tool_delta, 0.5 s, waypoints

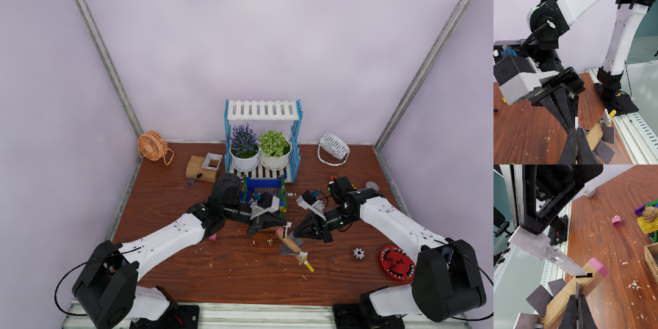R 147 697 307, -91 36 -22, -1 49 87, 3. L 97 628 309, 97 19 -17, -18 4 -98, 2. Camera 882, 0 77 63, 100 0 0

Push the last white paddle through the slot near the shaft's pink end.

R500500500500500500497 L493501500500497498498
